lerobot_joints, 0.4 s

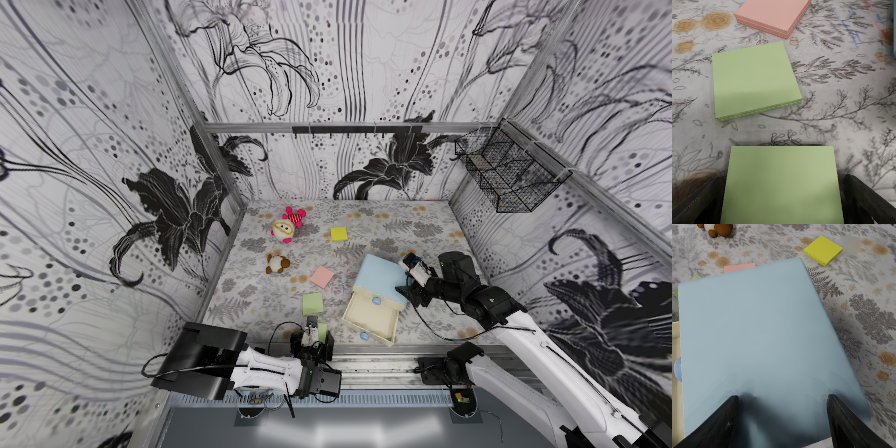R joints 22 49 42 -41 -19 -18, 216 -160 180, 48 54 -70, 74 -67 0, 66. L joints -99 83 23 -31 -47 -93, 103 133 16, 74 -9 -66, -12 -99 -1, 91. Camera -55 59 799, 64 0 -77, -1 -100 0
{"right_j1.pos": 22.4, "right_j2.pos": 49.5, "right_j3.pos": 42.4, "right_j4.pos": -40.6, "right_j5.pos": -18.7, "right_j6.pos": -18.4, "right_grip.pos": 72, "left_j1.pos": -99.1, "left_j2.pos": 83.0, "left_j3.pos": 22.6, "left_j4.pos": -31.3, "left_j5.pos": -46.6, "left_j6.pos": -92.8, "left_grip.pos": 99}

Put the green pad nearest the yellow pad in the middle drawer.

{"right_j1.pos": 22.7, "right_j2.pos": 50.4, "right_j3.pos": 39.9, "right_j4.pos": -42.2, "right_j5.pos": -18.6, "right_j6.pos": -19.4, "right_grip.pos": 73, "left_j1.pos": -99.0, "left_j2.pos": 83.0, "left_j3.pos": 22.6, "left_j4.pos": -31.1, "left_j5.pos": -46.5, "left_j6.pos": -92.6, "left_grip.pos": 68}
